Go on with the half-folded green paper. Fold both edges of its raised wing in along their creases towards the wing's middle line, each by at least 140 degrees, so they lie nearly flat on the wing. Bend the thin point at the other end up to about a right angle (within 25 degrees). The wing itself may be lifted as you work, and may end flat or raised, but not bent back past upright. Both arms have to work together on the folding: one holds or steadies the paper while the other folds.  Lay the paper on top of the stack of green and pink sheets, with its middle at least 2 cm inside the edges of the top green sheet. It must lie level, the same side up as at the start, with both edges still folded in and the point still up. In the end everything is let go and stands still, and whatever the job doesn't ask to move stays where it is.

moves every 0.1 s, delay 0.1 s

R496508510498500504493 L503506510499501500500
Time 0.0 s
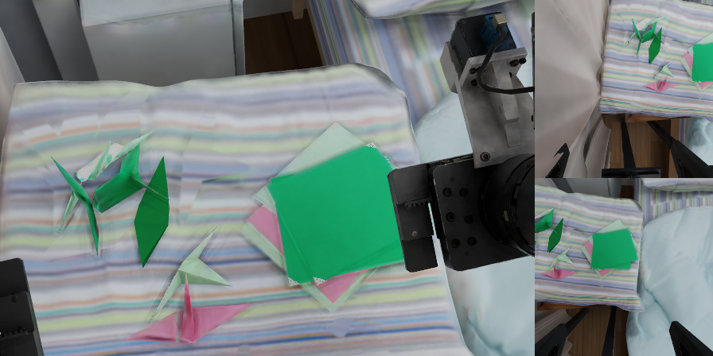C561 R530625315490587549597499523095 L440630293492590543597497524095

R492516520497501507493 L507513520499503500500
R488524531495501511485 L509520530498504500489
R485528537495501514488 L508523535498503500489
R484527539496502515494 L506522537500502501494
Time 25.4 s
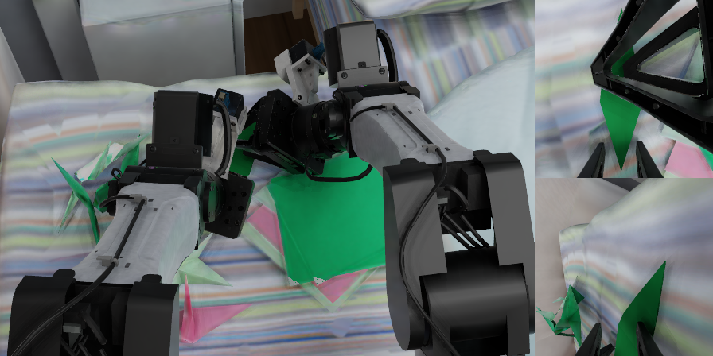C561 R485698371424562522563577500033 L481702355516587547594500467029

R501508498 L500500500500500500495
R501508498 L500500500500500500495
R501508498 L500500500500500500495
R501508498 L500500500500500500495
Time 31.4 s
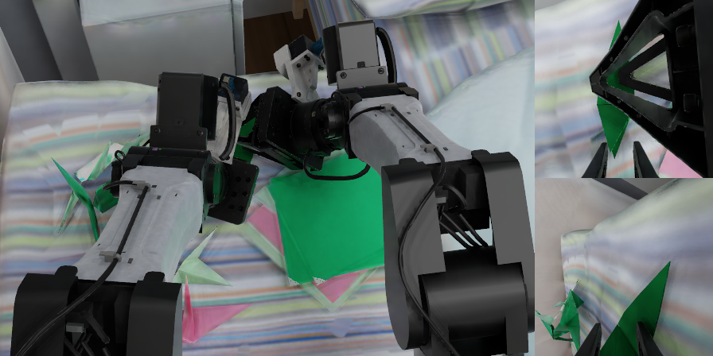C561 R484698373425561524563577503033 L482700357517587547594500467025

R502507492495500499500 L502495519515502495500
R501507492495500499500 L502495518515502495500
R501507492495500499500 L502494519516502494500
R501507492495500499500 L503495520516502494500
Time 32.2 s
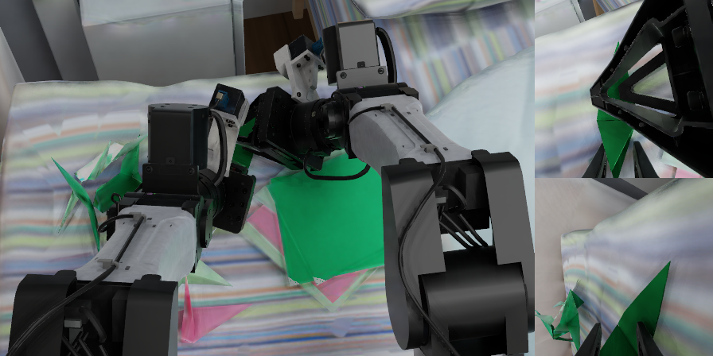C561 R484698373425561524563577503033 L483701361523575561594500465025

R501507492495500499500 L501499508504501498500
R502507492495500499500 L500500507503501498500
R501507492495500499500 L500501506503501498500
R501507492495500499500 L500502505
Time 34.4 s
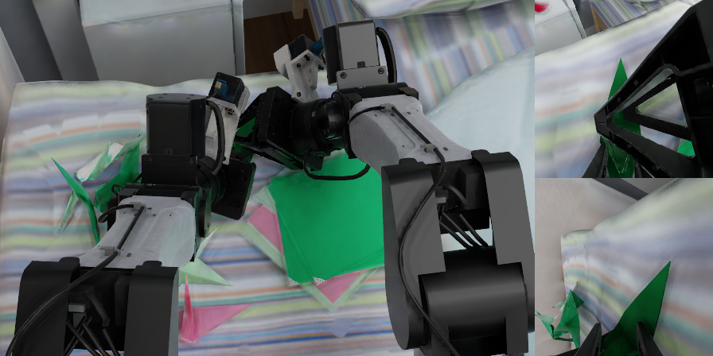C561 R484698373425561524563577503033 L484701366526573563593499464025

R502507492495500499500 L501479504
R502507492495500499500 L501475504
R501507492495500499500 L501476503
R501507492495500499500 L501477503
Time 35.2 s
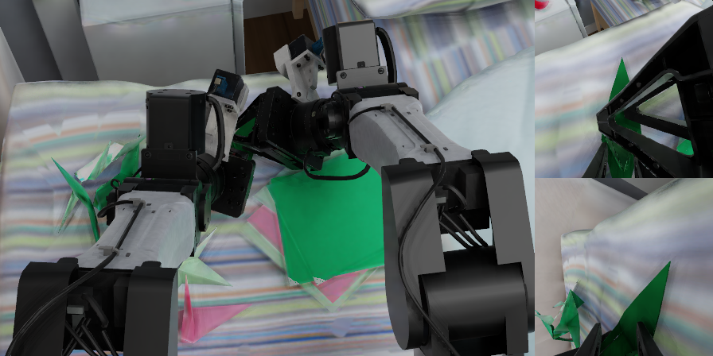C561 R484698373425561524563577503033 L483700366525574562594498465025

R501507492495500499500 L501484504
R501507492495500499500 L501492503
R501507492495500499500 L502497503
R502507492495500499500 L502497503
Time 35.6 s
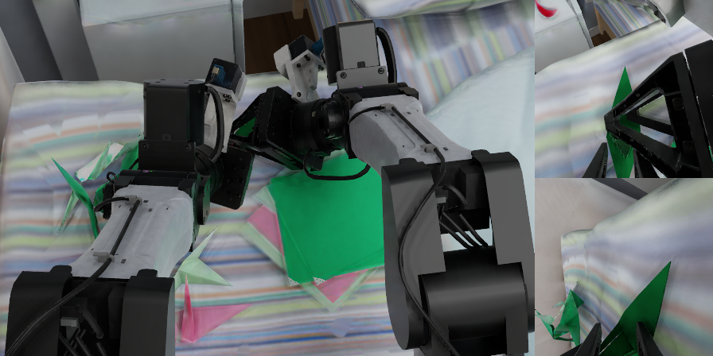C561 R484698373425561524563577503033 L483696367524574563594499466025

R502507492495500499500 L502497503
R501507492495500499500 L502497503
R502507492495500499500 L502497503
R501507492495500499500 L501498503
R501507492495500499500 L501497503
R502507492495500499500 L501497503
R502507492495500499500 L501498503
R502507492495500499500 L501498503
R501507492495500499500 L502498503
R501507492495500499500 L501498503
R501507492495500499500 L502498502
R502507492495500499500 L501498502
R502507492495500499500 L501498502
R502507492495500499500 L501498502
R501507492495500499500 L501498502
R501507492495500499500 L501498502502500500495
R502507492495500499500 L501498502502500500495
R502507492495499499500 L501498502502500500495
R501507492496499499500 L499498502502499500495
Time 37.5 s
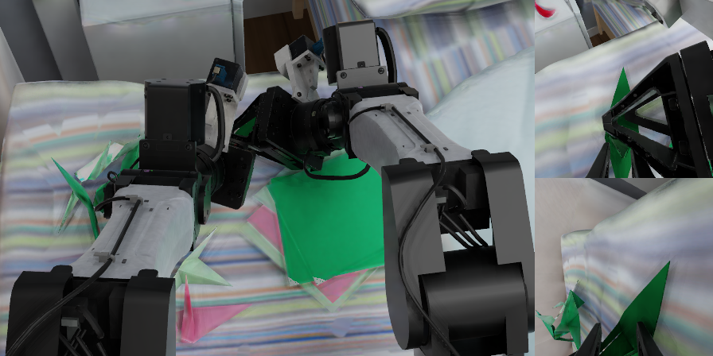C561 R484698373425561524563577502033 L484696366525573563594499465021

R501507492496499499500 L499498502502499501495
R501507492496499499500 L498498502502499501495
R501507492496499499500 L498499502501499501495
R501507492496499499500 L498499502501499501495
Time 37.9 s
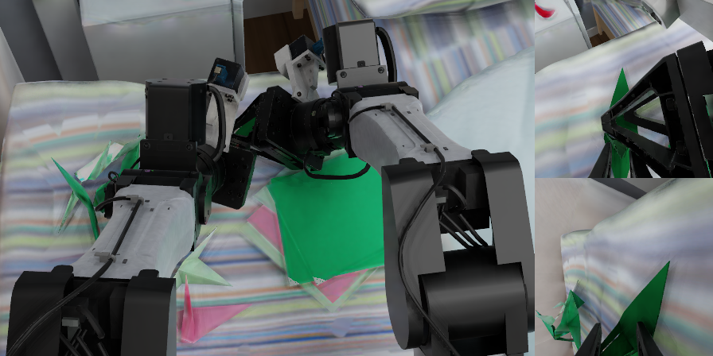C561 R485698373425561524563577502033 L484696366525573563594499465018

R501507492496499499500 L498498502501499500509
R501507492496499499500 L498499502
R501507492496499499500 L499499502
R501507492496499499500 L499499502
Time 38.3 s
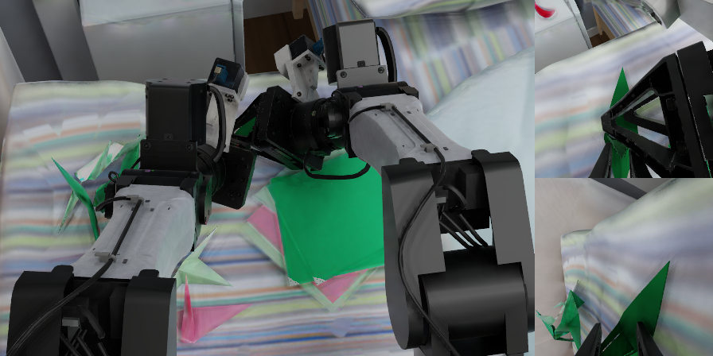C561 R485698373425561524563577502033 L484696366525573563594499465018

R501507492496499499500 L498499502
R501507492496499499500 L498499502
R501507492496499499500 L498499502
R501507492496499499500 L499499502
R501507492496499499500 L499499502501500500507
R501507492496499499500 L499499502
R501507492496499499500 L499499502
R501507492496499499500 L498499502
R501507492496499499500 L499499502
R501507492496499499500 L499499502
R501507492496499499500 L498498502
R501507492496499499500 L499499502
R501507492496499499500 L498499502
R501507492496499499500 L499499502
R501507492496499499500 L499499502
R501507492496499499500 L498499502
R501507492496499499500 L499499502
R501507492496499499500 L497499498
R501507492496499499500 L496499495
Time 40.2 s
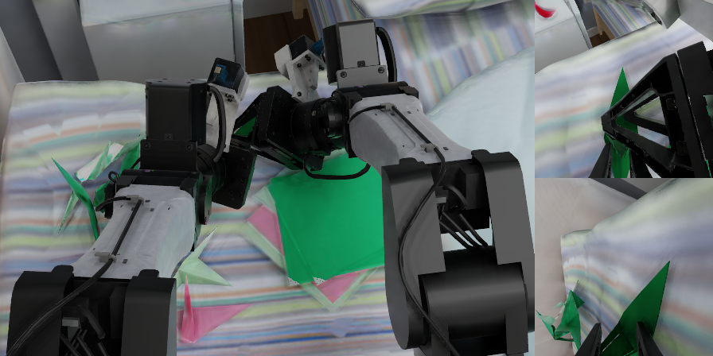C561 R485698373425561524563577502033 L484696367525573563594499465018

R501507492496499499500 L494501490
R501507492496499499500 L493504486
R501507492496499499500 L493507483
R501507492496499499500 L493511481496500501500
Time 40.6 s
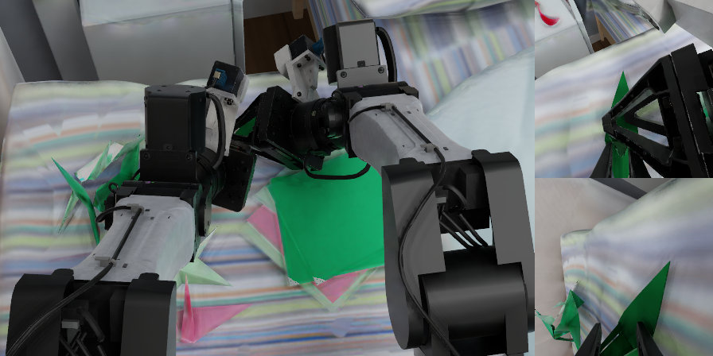C561 R485698373425561524563577502033 L484695367525570567594500465016

R501507492496499499500 L493515480494500501500
R501507492496500499500 L493517480493500501500
R501507492496500499500 L492520479491500501500
R501507492496500499500 L492523478490500501500
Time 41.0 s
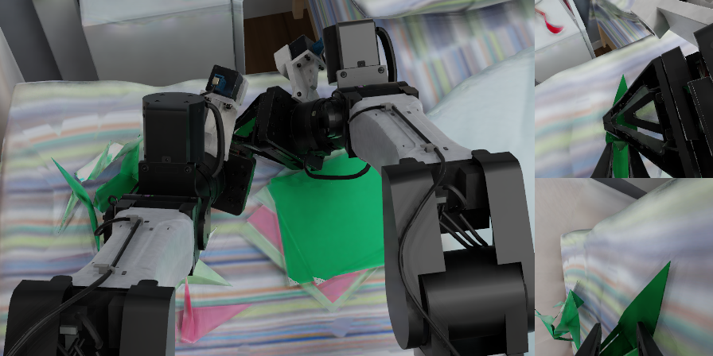C561 R485698373425561524563577502033 L484694366525567570594502465016

R501507492496500499500 L492526477489500501500
R501507492496500499500 L491527476489500501500
R501507492496500499500 L492527476488500501500
R501507492496500499500 L492527476487500501500
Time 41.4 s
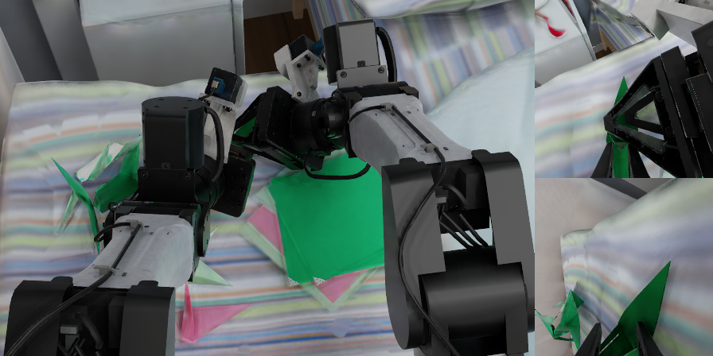C561 R485698373425561524563577502033 L484694366525564572594503465016

R501507492496500499500 L492526476487500502500
R501507492496500499500 L492526476487500502500
R501507492496500499500 L492527476486500502500
R501507492496500499500 L492527476486500502500
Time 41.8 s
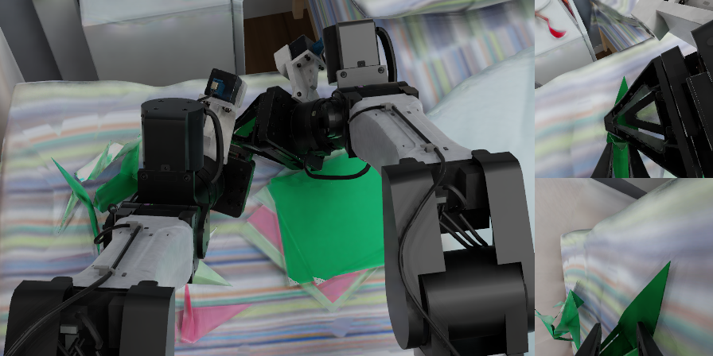C561 R485698373425561524563577502033 L484694366525564573594503465016

R501507492496500499500 L493526477487500502500
R501507492496500499500 L493525477487500502500
R501507492496500499500 L494523480488500502500
R501507492496500499500 L496518484489500501500
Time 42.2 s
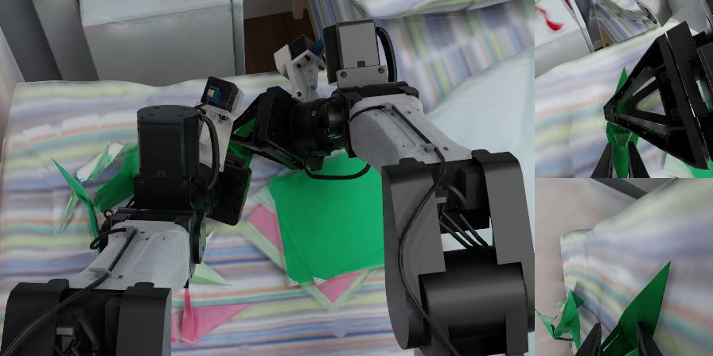C561 R485698373425561524563577502033 L482697364525567570594501465016

R501507492496500499500 L500513489492501501500
R501507492496500499500 L502509492494501501500
R501507492496500499500 L503505496497501500500
R501507492496500499500 L503502499
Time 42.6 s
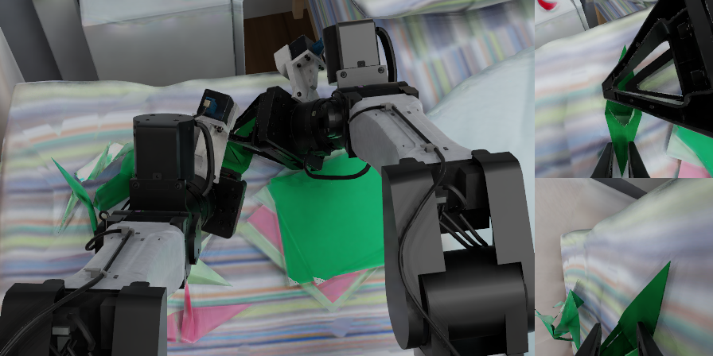C561 R485698373425561524563577502033 L481700361524572565594500465016

R501507492496500499500 L503500501
R501507492496500499500 L502499502
R501507492496500499500 L501499502
R501507492496500499500 L501499502
R501507492496500499500 L501499502
R501507492496500499500 L501499502
R501507492496500499500 L501499502
R501507492496500499500 L501499502
R501507492496500499500 L501499502
R501507492496500499500 L501499502
R501507492496500499500
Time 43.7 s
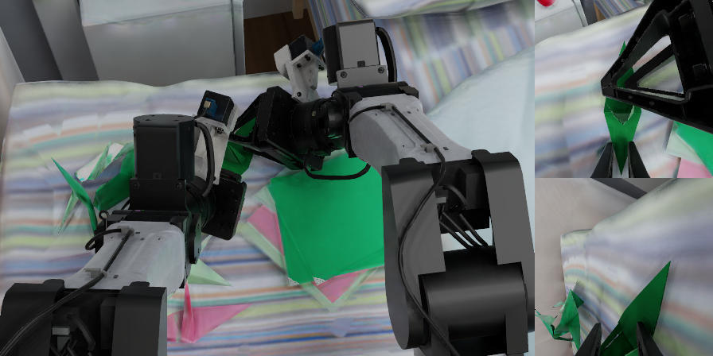C561 R485698373425561524563577502033 L481701360524573564594500465016

R501507492496500499500
R501507492496500499500
R501507492496500499500
R501507492496500499500 L501500502500501500514
R501507492496500499500 L502499504500502500509
R501507492496500499500 L504498508
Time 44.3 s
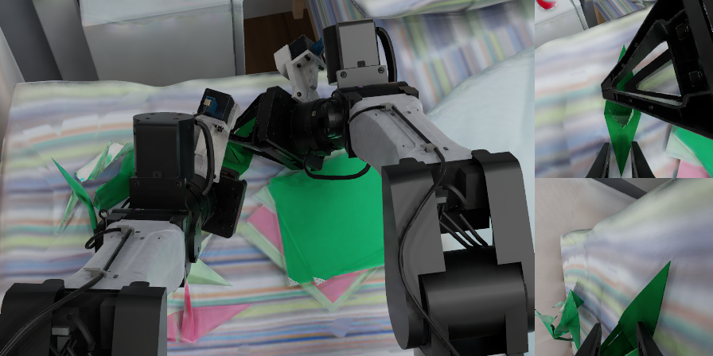C561 R485698373425561524563577502033 L481699361525572565594500465024

R501507492496500499500 L505502508
R501507492496500499500 L504507506497501501500
R501507492496500499500 L503514499495501501500
R501507492496500499500 L503515497494501501500
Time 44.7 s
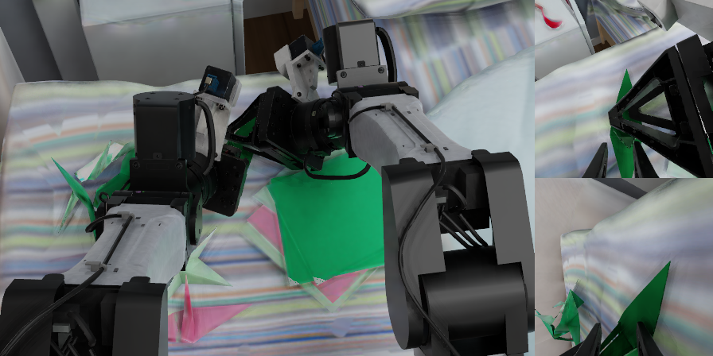C561 R485698373425561524563577502033 L482695366526568568593501464025

R501507492496500499500 L503514498494500501500
R501507492496500499500 L504512500495500501500
R501507492496500499500 L503512500495500501500
R501507492496500499500 L503512500495500501500
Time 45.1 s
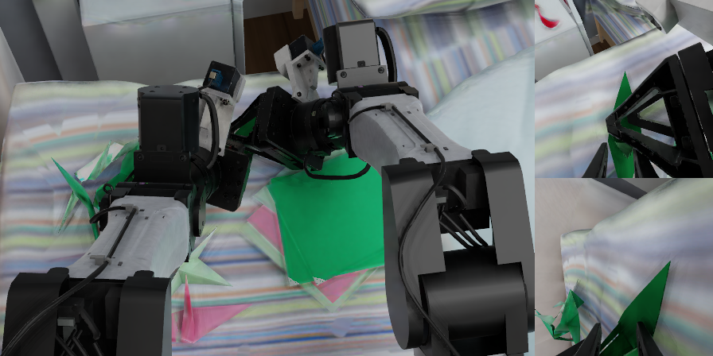C561 R485698373425561524563577502033 L483696367526569567593500464025

R501507492496500499500 L502511499496500501500
R501507492496500499500 L502510499497500501500
R501507492496500499500 L501508499
R501507492496500499500 L501508499
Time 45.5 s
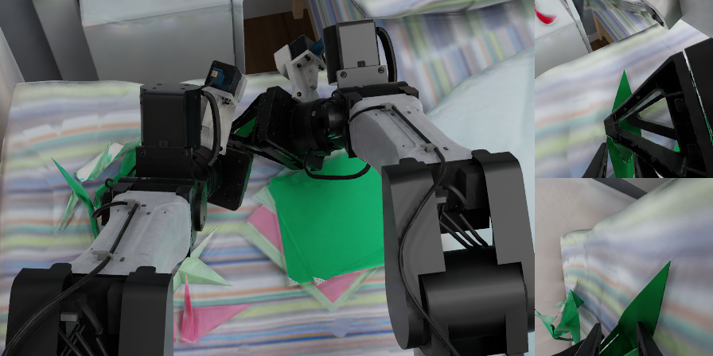C561 R485698373425561524563577502033 L483697368526571566593499463025

R501507492496500499500 L501508499
R501507492496500499500 L501508499
R501507492496500499500 L501507499
R501507492496500499500 L500505498
R501507492496500499500 L499503498
R501507492496500499500 L498502498
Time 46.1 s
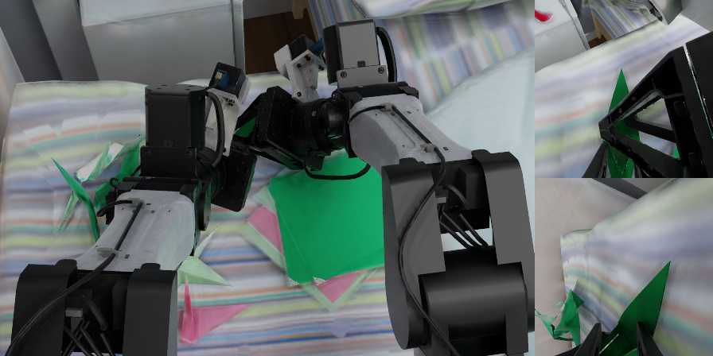C561 R485698373425561524563577502033 L484698368526571565593499463025

R501507492496500499500 L498502498
R501507492496500499500 L498502498
R501507492496500499500 L499502498
R501507492496500499500 L499502498
R501507492496500499500 L499502498
R501507492496500499500 L499502498
R501507492496500499500 L499502499
R501507492496500499500 L500502499
R501507492496500499500
R501507492496500499500 L501501499500500500495
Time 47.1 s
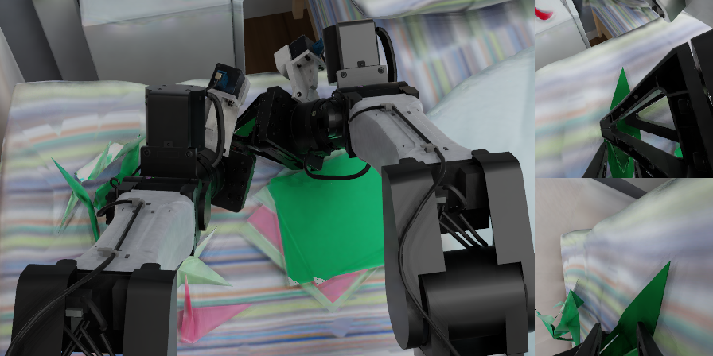C561 R485698373425561524563577502033 L484698367526572565593500463025

R501507492496500499500 L501501499500500500495
R501507492496500499500 L501501499500500500495
R501507492496500499500 L500501499500500500495
R501507492496500499500 L499501499500500500495
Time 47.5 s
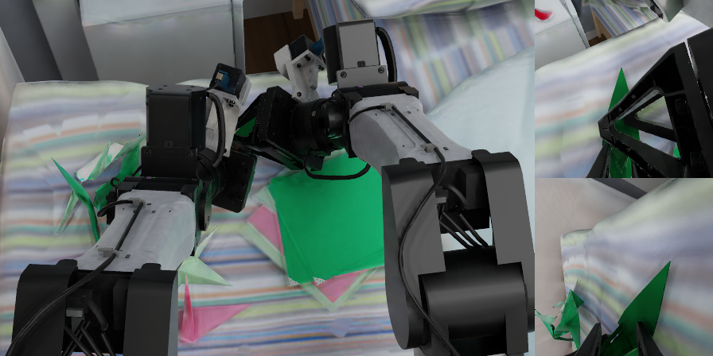C561 R485698373425561524563577502033 L484698367526572564593499463021

R501507492496500499500 L499501499500500501495
R501507492496500499500 L500501499500500501495
R501507492496500499500 L500501499500500500495
R501507492496500499500 L499501499500500500508
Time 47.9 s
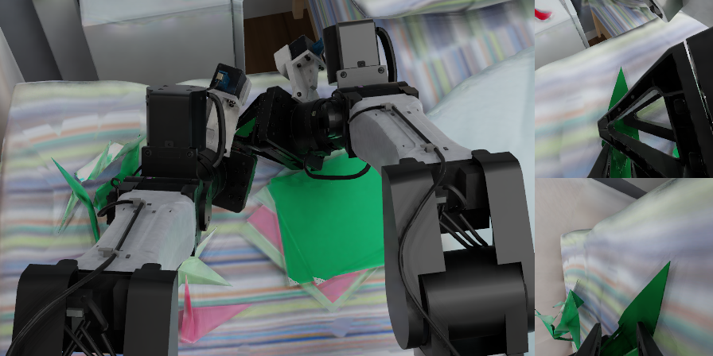C561 R485698373425561524563577502033 L484698367526572564593499463019

R501507492496500499500
R501507492496500499500 L499501497
R501507492496500499500 L499501494
R501507492496500499500 L498503493
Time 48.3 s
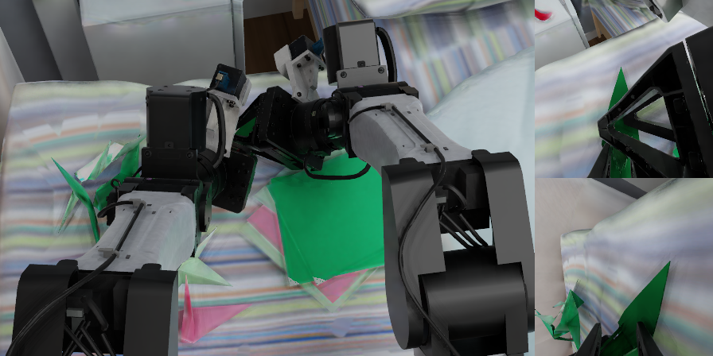C561 R485698373425561524563577502033 L484698367526571565593500463019

R501507492496500499500 L498504491
R501507492496500499500 L498505490
R501507492496500499500 L497507489497500500500
R501507492496500499500 L497508488496500501500
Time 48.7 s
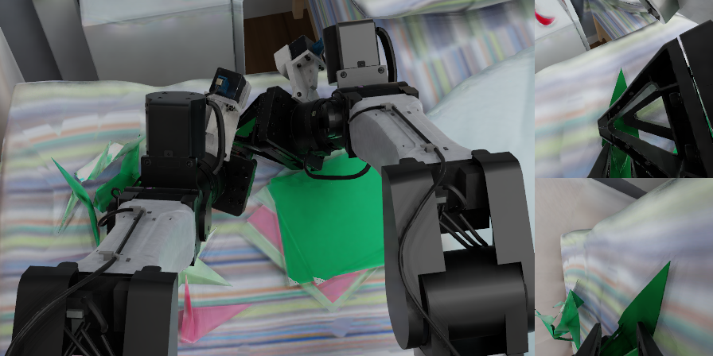C561 R485698373425561524563577502033 L484698367526569567593501463019

R501507492496500499500 L497510488495500501500
R501507492496500499500 L497510488494500501500
R501507492496500499500 L497510488494500501500
R501507492496500499500 L497509488494500501500
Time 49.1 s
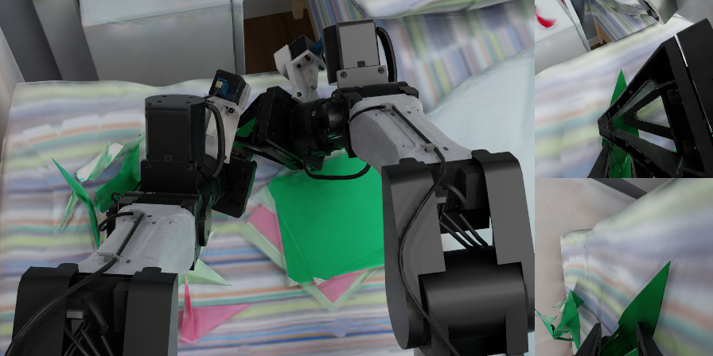C561 R485698373425561524563577502033 L484698367526568568593501463019

R501507492496500499500 L497509488494500501500
R501507492496500499500 L497510488494500500500
R501507492496500499500 L497510488494500500500
R501507492496500499500 L497510488493500501500
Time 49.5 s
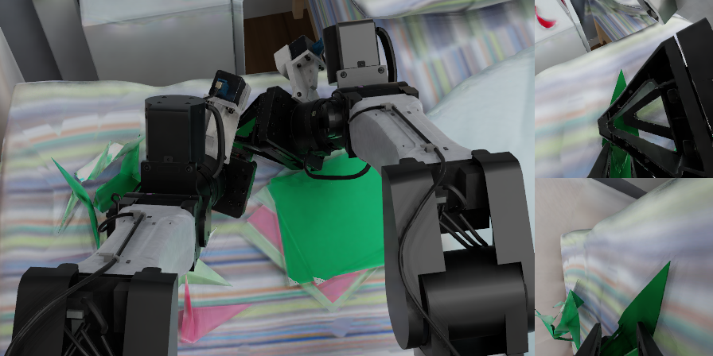C561 R485698373425561524563577502033 L484698367526568568593501463019

R501507492496500499500 L497510488493500501500
R501507492496500499500 L497508489494500501500
R501507493496500499500 L498508490494500501500
R502507494496500498500 L498508491495500500500
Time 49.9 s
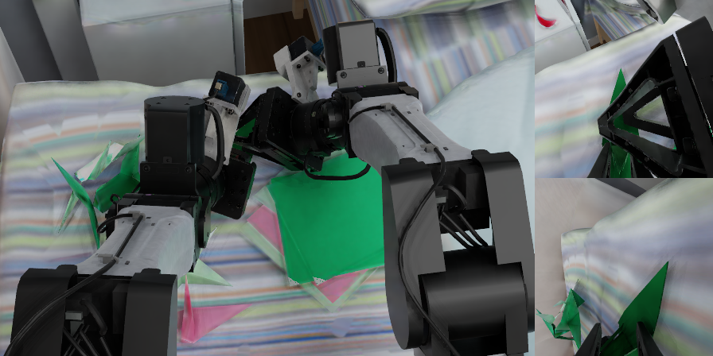C561 R484698372424561523563578502033 L484698367526568568593501463019

R502507494497500498500 L498508492495500500500
R502507495497500498500 L498508493495500500500
R502507495497500498500 L499508493496500500500
R502507495497500498500 L499508494496500500500
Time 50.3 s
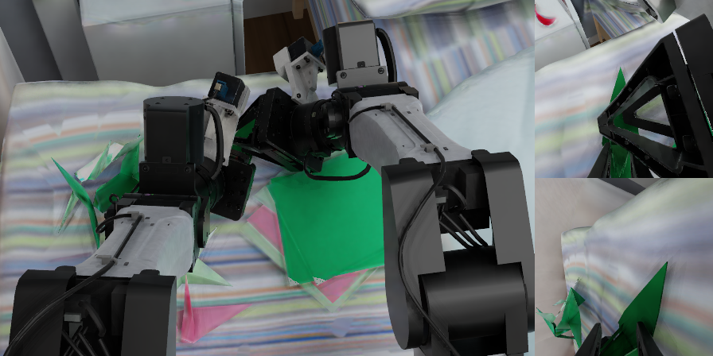C561 R484698372424561523563578502033 L484698366526569568593501463019

R502507495497500498500 L499508494496500500500
R502507495497500498500 L499508494496500500500
R503507495497500498500 L499508494496500500500
R502507495497500498500 L499508495496500500500
R502507495497500498500 L499507495497500500500
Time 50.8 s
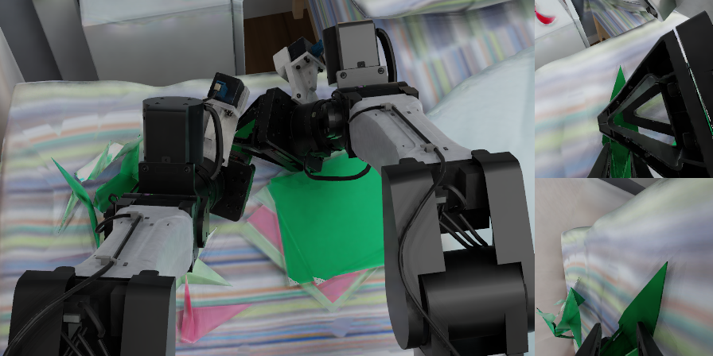C561 R484698372424561523563578502033 L484698366526569567593501463019

R502507495497500498500 L500507495497500500500
R502507495497500498500 L500507496497500500500
R502507495497500498500 L500507496
R502507495497500498500 L500507496
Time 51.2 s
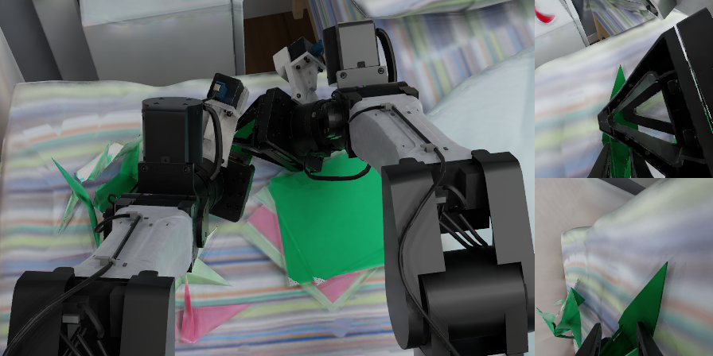C561 R484698372424561523563578502033 L484699365526570567593501463019

R503507495497500498500 L500507497
R502507495497500498500 L500507497
R502507495497500498500 L500507497
R502507495497500498500 L500506497
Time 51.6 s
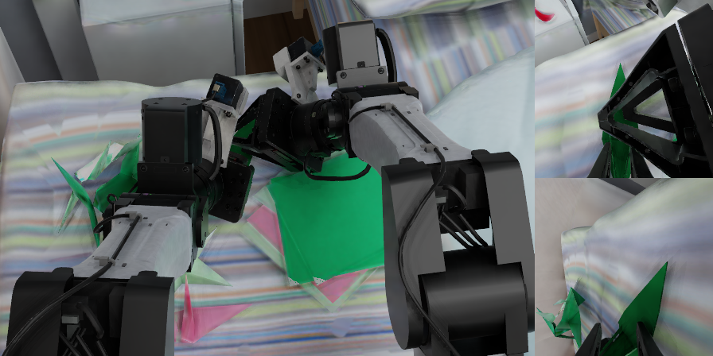C561 R484698372424561523563578502033 L483699365526570566593500463019

R502507495497500498500 L501506498
R502507495497500498500 L501506498
R502507495497500498500 L501506498
R502507495497500498500 L501506499
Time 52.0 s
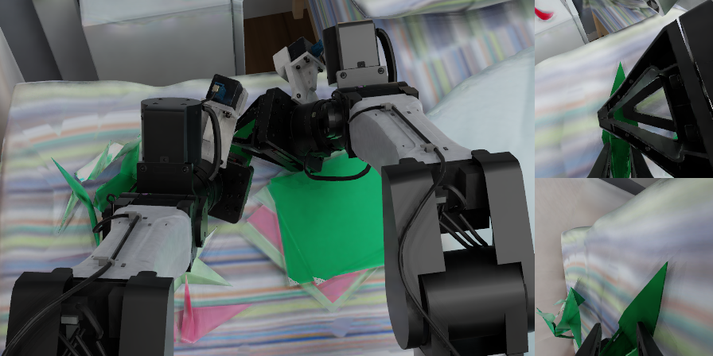C561 R484698372424561523563578502033 L483699365526571566593500463019

R502507495497500498500 L501506499
R502507495497500498500 L501505499
R502507495497500498500 L501505499
R502507495497500498500 L501505500
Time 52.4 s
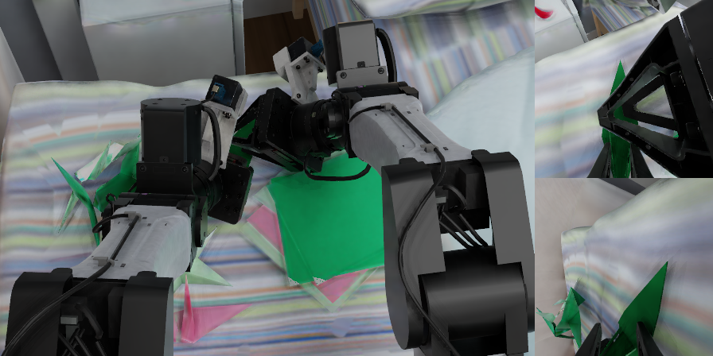C561 R484698372424561523563578502033 L483699365526571565593500463019

R502507495497500498500 L501505500
R502507495497500498500 L502505500
R502507496497501498500 L502505500
R502507495497500498500 L502504501
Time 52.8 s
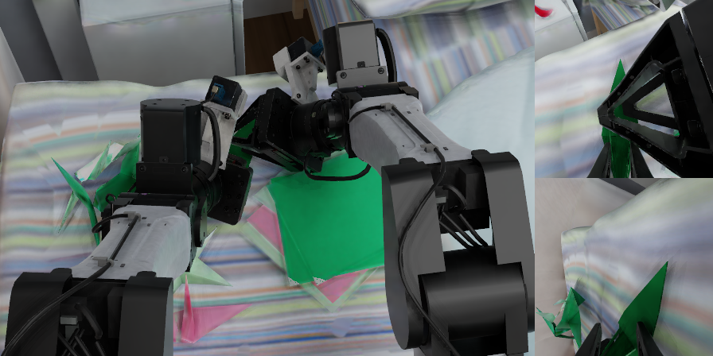C561 R484698372424561523563578502033 L483699364526571565593500463019

R502507495497500498500 L502504501
R502507495497500498500 L502504501
R502507495497500498500 L502504501
R502507496497501498500 L502503502
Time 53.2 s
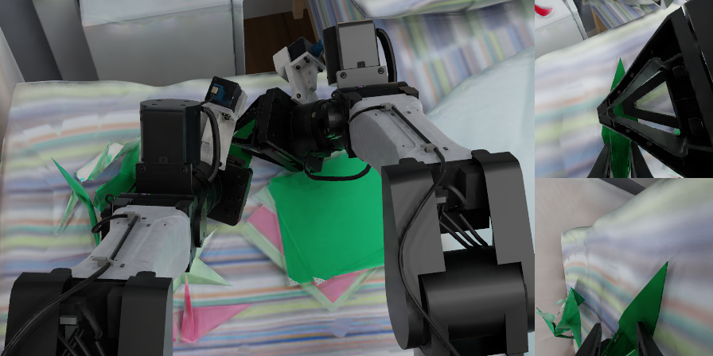C561 R484698372424561523563578502033 L483699364526572565593500463019

R502507495497500498500 L502503502
R502507495497500498500 L502503502
R502507495497501498500 L502503502
R503507495497501498500 L502503502
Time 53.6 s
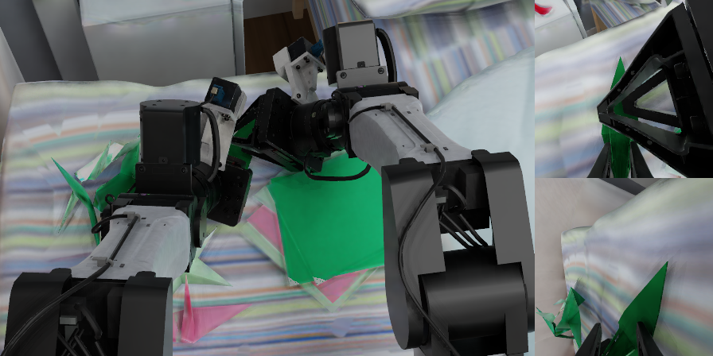C561 R484698372424561523563578502033 L483700364526572564593500463019

R502507495497501498500 L502503502
R502507495497500498500 L502503502
R502507495497500498500 L502503502
R502507496497501498500 L502503502
